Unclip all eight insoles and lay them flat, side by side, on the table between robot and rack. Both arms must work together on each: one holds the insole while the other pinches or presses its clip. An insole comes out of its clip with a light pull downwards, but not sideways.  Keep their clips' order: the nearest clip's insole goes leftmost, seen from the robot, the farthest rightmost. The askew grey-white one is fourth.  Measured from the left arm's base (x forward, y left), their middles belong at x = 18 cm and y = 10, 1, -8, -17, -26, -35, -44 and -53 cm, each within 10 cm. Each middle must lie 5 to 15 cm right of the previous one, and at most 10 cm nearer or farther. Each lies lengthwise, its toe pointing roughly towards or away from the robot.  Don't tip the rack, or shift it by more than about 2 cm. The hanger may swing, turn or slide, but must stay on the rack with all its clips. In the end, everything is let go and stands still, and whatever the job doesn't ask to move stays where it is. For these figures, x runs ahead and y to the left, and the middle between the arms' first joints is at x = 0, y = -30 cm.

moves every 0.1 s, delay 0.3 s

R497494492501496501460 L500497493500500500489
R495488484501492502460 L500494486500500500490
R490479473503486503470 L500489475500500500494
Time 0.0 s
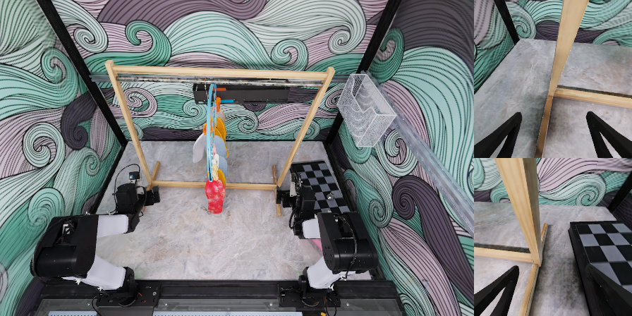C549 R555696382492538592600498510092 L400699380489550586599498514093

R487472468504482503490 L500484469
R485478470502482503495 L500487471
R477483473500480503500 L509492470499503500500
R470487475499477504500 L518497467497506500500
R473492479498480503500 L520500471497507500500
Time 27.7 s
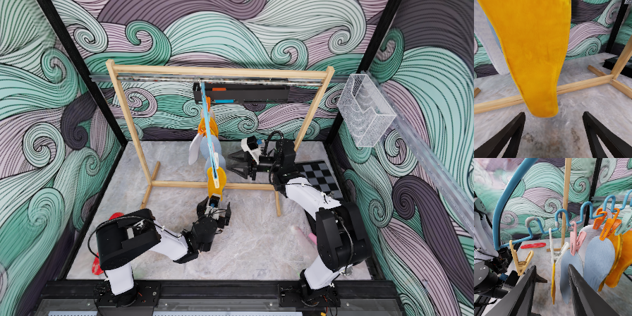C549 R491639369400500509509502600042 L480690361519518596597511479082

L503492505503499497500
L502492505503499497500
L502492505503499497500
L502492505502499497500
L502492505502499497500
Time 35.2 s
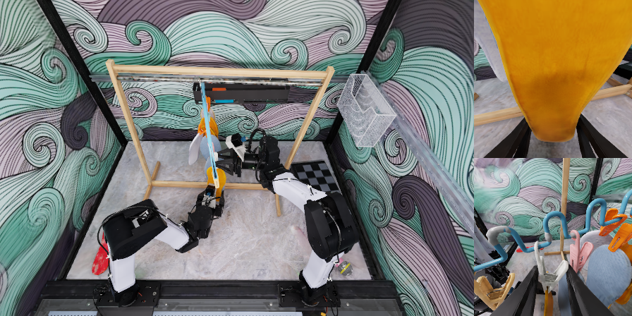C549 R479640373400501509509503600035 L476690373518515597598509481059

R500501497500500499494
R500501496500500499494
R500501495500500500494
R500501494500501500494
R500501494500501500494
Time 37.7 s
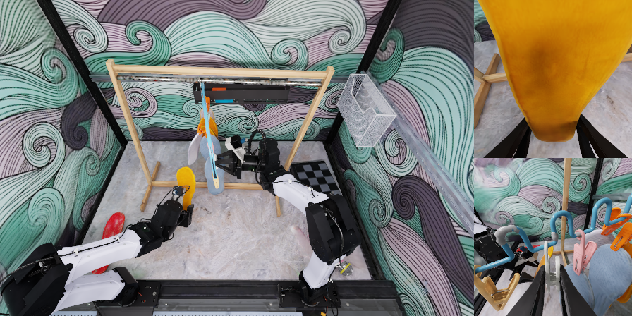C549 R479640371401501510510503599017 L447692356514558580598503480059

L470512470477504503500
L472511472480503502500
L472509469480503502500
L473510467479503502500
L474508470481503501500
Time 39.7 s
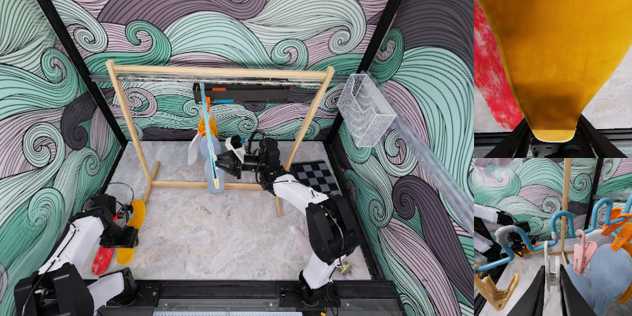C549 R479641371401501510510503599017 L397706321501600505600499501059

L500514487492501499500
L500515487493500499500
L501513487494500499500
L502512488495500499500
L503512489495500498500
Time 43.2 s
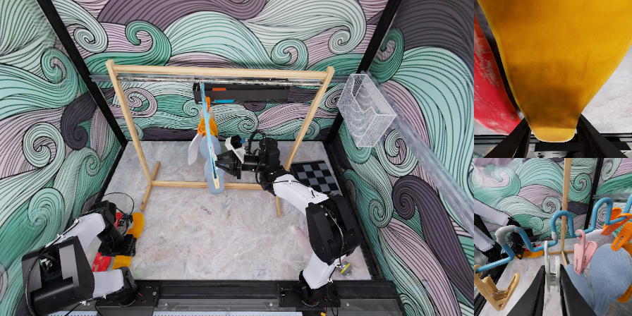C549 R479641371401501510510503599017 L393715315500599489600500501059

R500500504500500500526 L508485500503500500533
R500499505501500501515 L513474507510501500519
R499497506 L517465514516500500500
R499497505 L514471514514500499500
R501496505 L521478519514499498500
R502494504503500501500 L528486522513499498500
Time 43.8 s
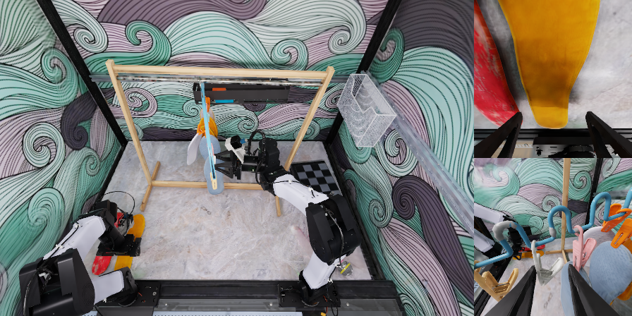C549 R479642371401502510510505599043 L395710315498600495600502500091

R504494503503500501500 L534487527515499498500
R507494503503500501500 L534487532518497498500
R509493503503500502500 L533487535520495498500
R511493502503500502500 L534488537520494499500
R512492500504499502500 L533488538521493500500
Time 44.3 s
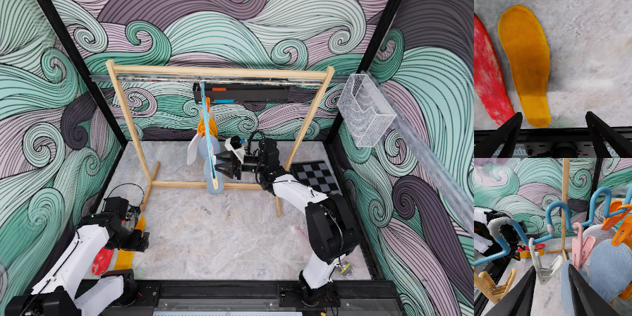C549 R479642371401503510510505599043 L405703321498599512600503494091

R513490499504499502500 L533488539522492500500
R514487498505499502500 L531487540522492500500
R513485500506497502500 L532487541523491500500
R512483503507495503500 L533485541524491500500
R510482505507494503500 L534483540524492499500
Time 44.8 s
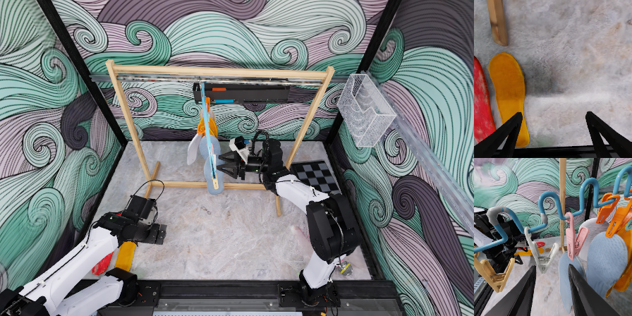C549 R483645373401504510511508599043 L420700331499595532600504492091

R505481510507492503500 L535480541526491498500
R500483515507491502500 L537478542527491498500
R497487517506491502500 L537476541527492497500
R497490516505491501500 L539472540528491496500
R498492516505490501500 L541470539529491496500
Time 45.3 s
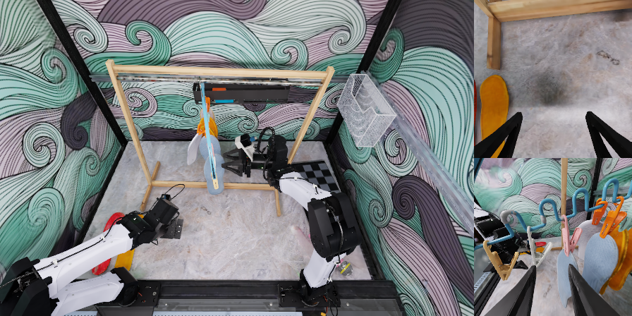C549 R486642374400502505505506600043 L433700339495586550600509495091

R498492515505491501500 L539471536527491496500
R499493515504492501500 L540472534527490496500
R499494513504492501500 L541471532528489496500
R500493512504493501500 L537473528526490496500
R500494511504494501500 L538473527526490496500
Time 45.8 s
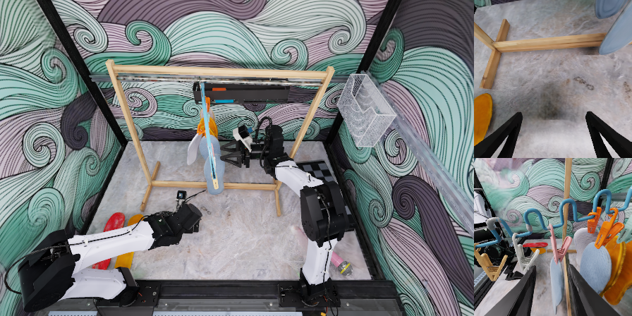C549 R484641380400501495495503600043 L447697348491572569599512501091

R501494510503495501500 L538472527527489496500
R501495509503496501500 L535474524524490496500
R501496507503497501500 L536475523525491496500
R502496505 L533475523525490496500
R502496505 L532477522524491497500
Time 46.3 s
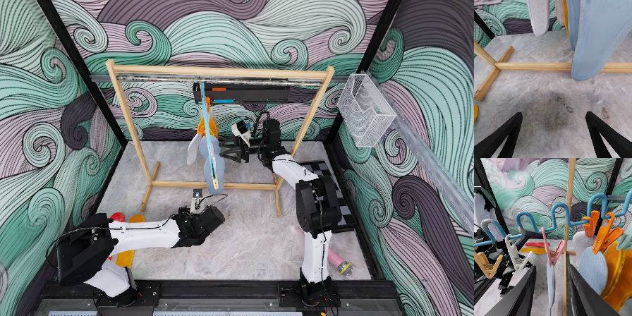C549 R483640384401501487487502599043 L462693356485553583599512510091

R502495505 L528479522522492497500
R502495506 L521480522520492497500
R502495506 L518482522517493497500
R502495506 L516483519515494498500
R502496506 L513485516513495498500
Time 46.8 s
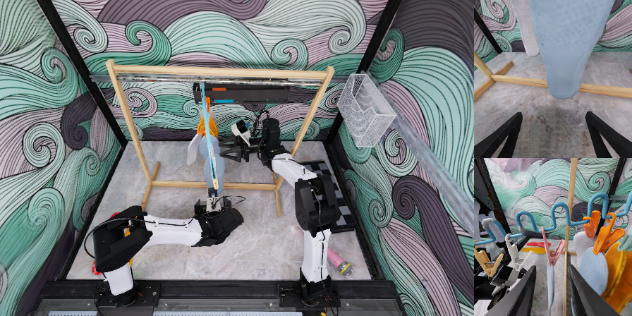C549 R483640384401501485485502599043 L474690363479534592598508519091

R502496506 L510487514511495498500
R502496506 L507489514509496498500
R502496506 L506490515508496498500
R502496506 L504491515507496499500
R502496505 L505492515507496499500
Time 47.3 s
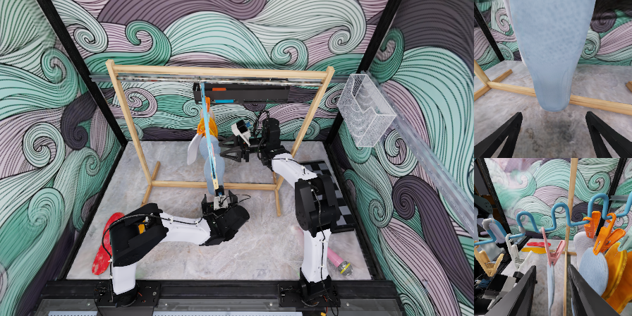C549 R483640384401501485485502599043 L479688368477522595597505523091

R501497503 L504492512506496499500
R500497501 L503492509505497498500
R499498501 L502493506504497498500
R499498501 L502494506504497498500
L501495505504497498500
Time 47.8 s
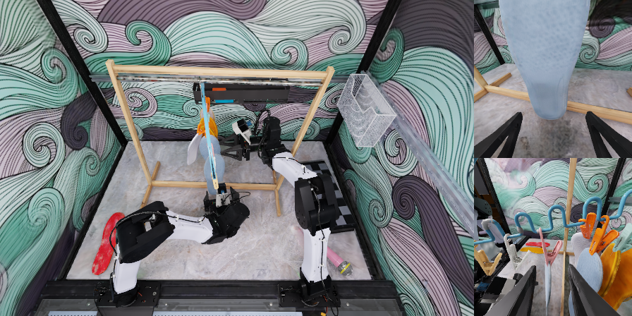C549 R484639385401500485485500599043 L480687371475518595597504524091

L501495505504497498500
L501496505503497499500
L501497505503497499500
L500497505502497499500
L501497505502497499500
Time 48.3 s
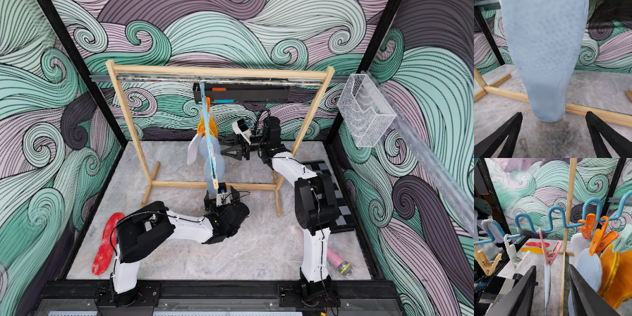C549 R484639385401500485485499599043 L480686372475517595597503525091

L501497505503498499500
L500498504503498499500
L500498504503497499500
L499500504502497499500
L499501503502497500500
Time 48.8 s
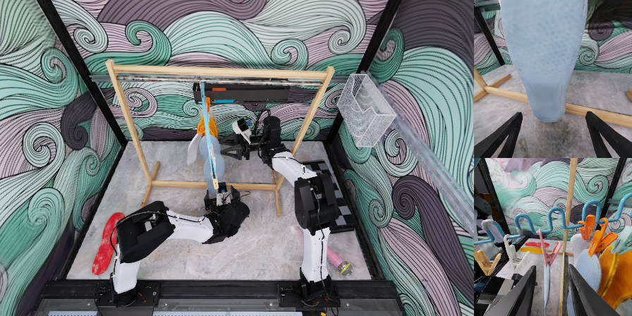C549 R484639385401500485485499599043 L481685372475517595597503525091

L499500503
L499500504502497500500
L499500504502498499500
L499500504
L499500504
L499501503
L499501503
L499501503
L499501502
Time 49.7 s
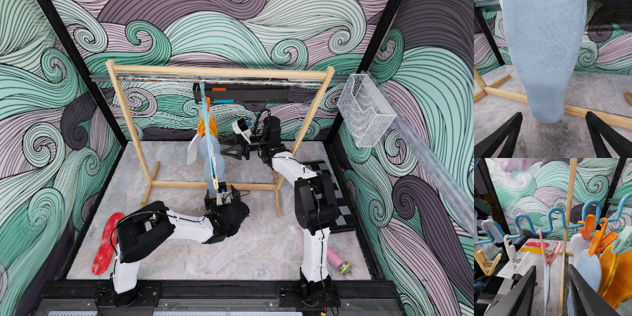C549 R484639385401500485485499599043 L481685372475516596597502525091

L499501502
L499501502
R496500499 L495502503501498501495
R492500498 L492503503500499501495
R486501498 L489504503500499501495
R480501497 L488505502
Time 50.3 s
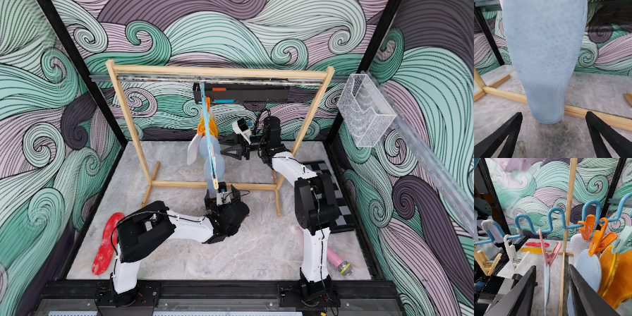C549 R484639385401500485485499599043 L481685372475516596597501525090

R476501496 L493501503
R476501497501502500500 L498497504
R480500500 L500496507501501497500
R484500502501503500500 L500496509
R490501503501503500500 L499497511
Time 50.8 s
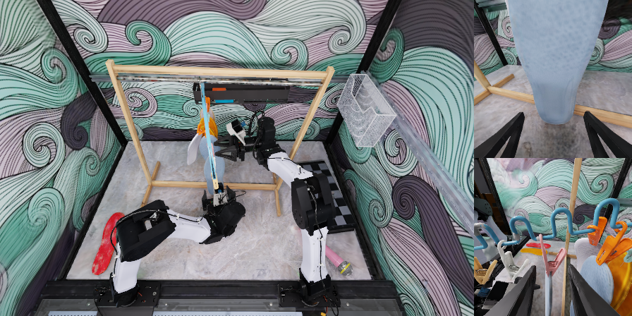C549 R478639383401500483483499599043 L477687373473516595596505527085

R495502503 L499498512
R497502503 L500499512
R498502503 L501500512
R498502502 L502501509
R498502502 L503502509
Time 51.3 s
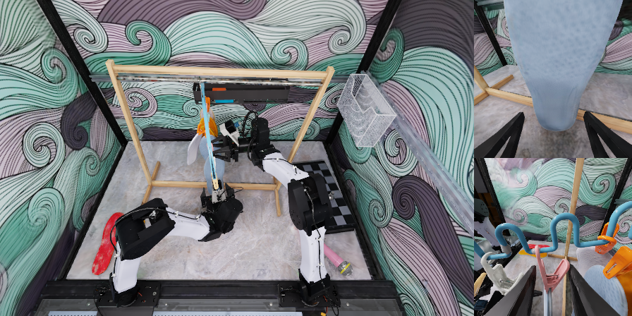C549 R473639383401500484484498599043 L475687376473516595596503527085

R498501502 L503503510
R498501502 L503502510
R498501501 L503501508
R498501502 L505499506
R498501501 L506498505
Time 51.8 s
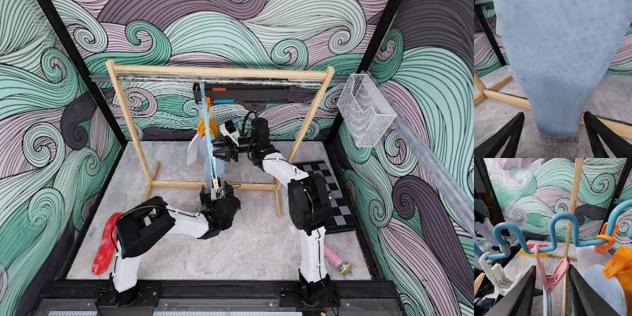C549 R473639383401500484484498599043 L474687379473516595596503527085

R498501501 L505499504
R498501501 L505499504
R498501502 L505499504
R498501501 L505499504
R498501501 L505499504
R498501501 L504499504
R498501501 L503498503
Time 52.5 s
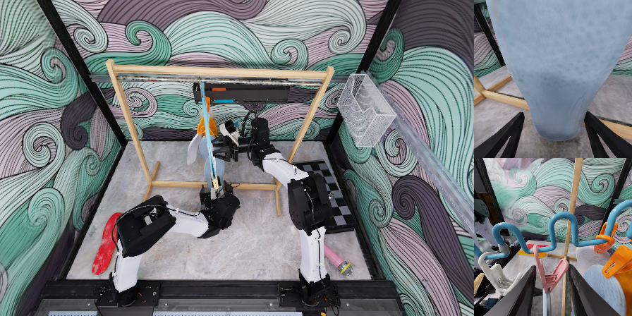C549 R473639383401500484484498599043 L474688379473516595596503526085

L501498502
hold
hold
hold
L501499501500500500495
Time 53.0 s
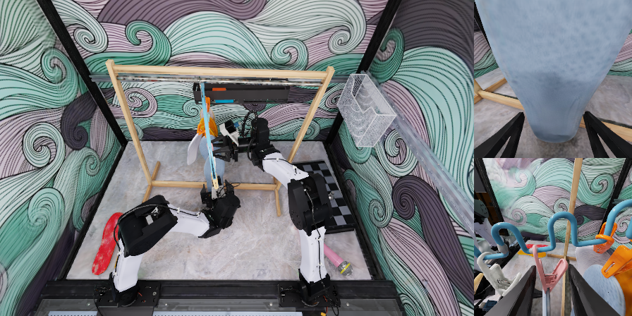C549 R473639383401500485485498599043 L475687380474516595597502526085

L501499501500500500495
L501499500500500500494
L500501500500500500494
L500501500500500500494
L500501500500500500494
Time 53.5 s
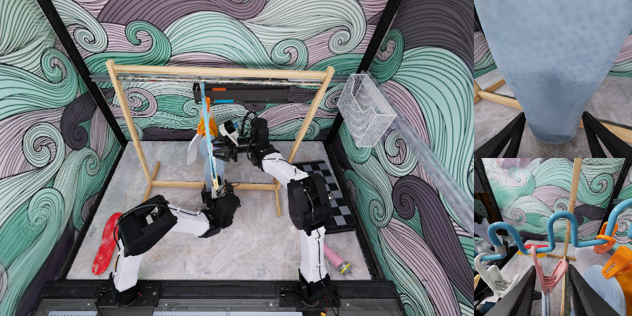C549 R473639383401500485485498599043 L475687380474516595597502526080

L500501500500500501494
L500501500500500501494
L500501500500500500494
L499501499500500500495
L499501499500500500495
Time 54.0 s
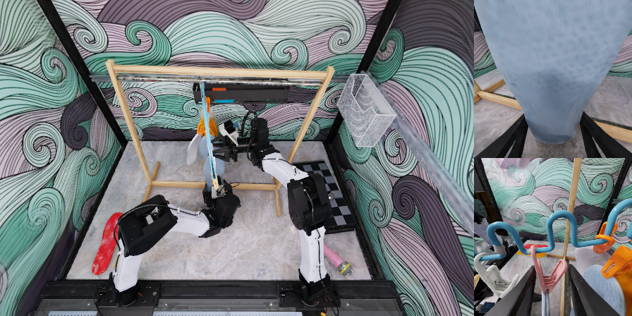C549 R473639383401500485485498599043 L475687380474516595597502526070

L499501499500500500507
hold
hold
hold
R500500499500500500495
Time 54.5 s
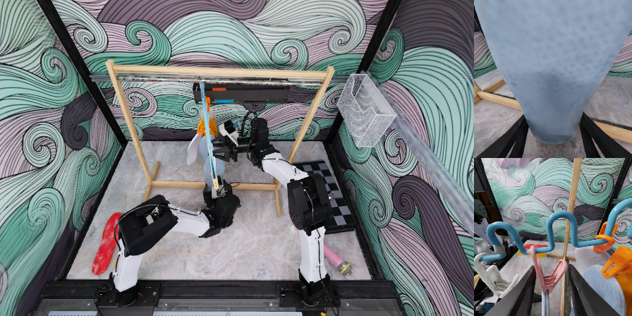C549 R473639383401500485485498599043 L475687381475515595597502526069

R501500499500500500495
R500500499500500500494
R500500500500500500494
R501500498500500500494
R501500497500500500494
R501500497500500500494
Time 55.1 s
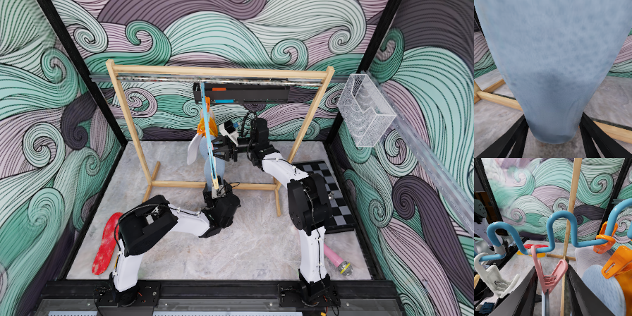C549 R473639383401500485485498599036 L475687381475515595597501526069

R502500496500500500494
R502500495500500500494
R502500494500500500494
R502500493500500500494
R502500492500500500494
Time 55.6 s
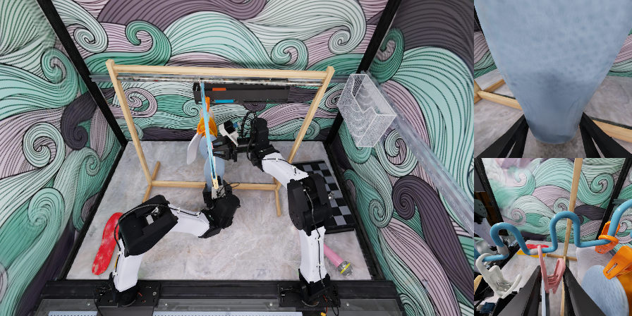C549 R473639383401500485485497599026 L475687380474516595597502526069

R503500493499500500494 L500503500
R503500493499500499495 L500506501
R503500493 L500513497499500500500
R503500493 L500518493497501500500
R503500494497500499507 L495514479493502500500
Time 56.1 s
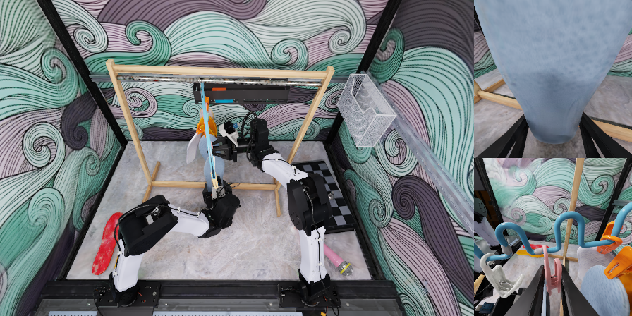C549 R472639383401500485485496599019 L475688380474516595597502526069

R503500494 L491508467488503499500
R502501495 L490501465488504498500
R502500495 L483492467485504495500
R502500495 L473496470481505495500
R502501496 L474502476483504498500
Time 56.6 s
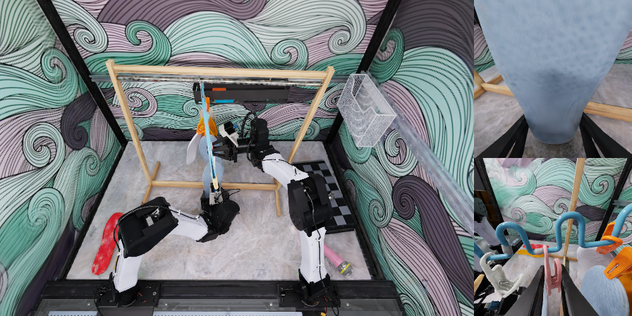C549 R473639382401500485485496599019 L472694375476523594597507524069

R502501496 L469506477480504499500
R502501496 L466508478478505499500
R502500496 L471507481481504499500
R502501496 L470504479481504498500
R502501497 L471506476478505498500
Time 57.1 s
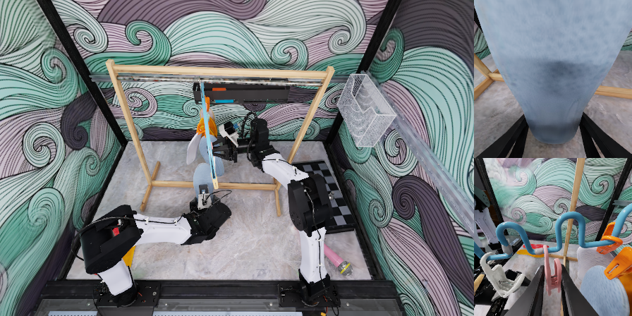C549 R473639382401500485485496599019 L464692365483542589599505516068

R501501497 L473507479481505499500
R501501497 L472506476480504499500
R501501497 L471509471478505499500
R501501497 L475509474481505501500
R501501497 L472508471480505500500
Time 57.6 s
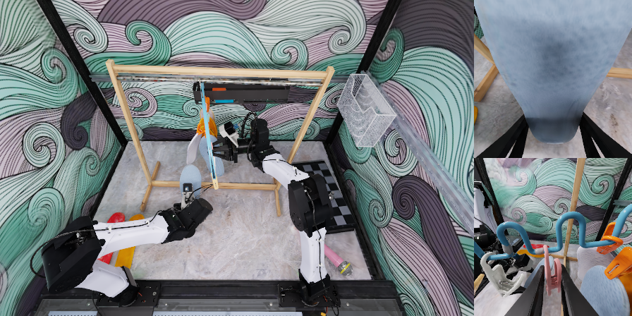C549 R473639382401500485485496599019 L453693358488562578599504511068

R501500498 L472510467478506500500
L474509470481504500500
L474509467479504500500
L474511464477505500500
L476509468480504500500
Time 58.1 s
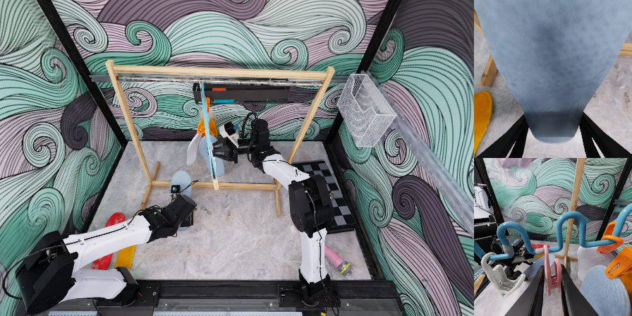C549 R473639381401500485485497599019 L442696350492578562600504508068

L475509464479504499500
L475510460478504499500
L477509464480504499500
L477509461479504499500
L476510459478504498500
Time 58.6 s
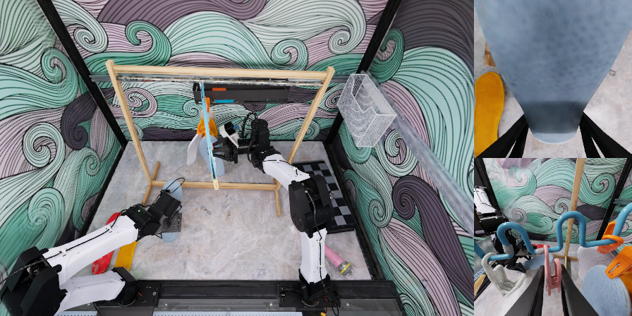C549 R473639381401500485485498599019 L432699340495591542600503505068

L478508463480504498500
L479510462479504498500
L482511464480505498500
L482512465481505498500
L488515470483505498500
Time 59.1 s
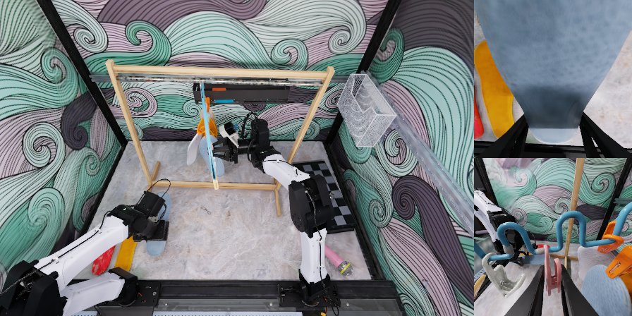C549 R473639381401501485485498599019 L422703329497598519600502506068

L494515477486505498500
L498514483489504498500
L498511487492503499500
L499508492495502499500
L500507494496501499500
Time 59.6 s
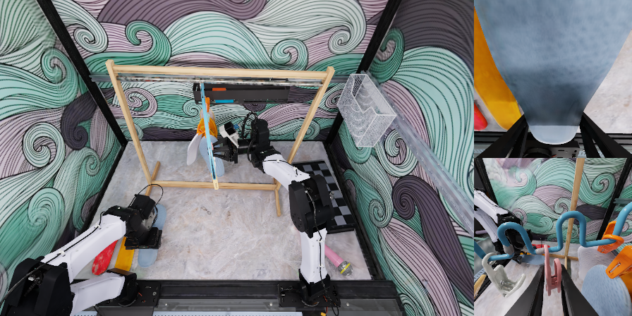C549 R473639381401501485485498599019 L416709321499600500600501503068

L500507495496501499500
L500507495496500499500
L501507495496500499500
L501505495497500499500
L501502495
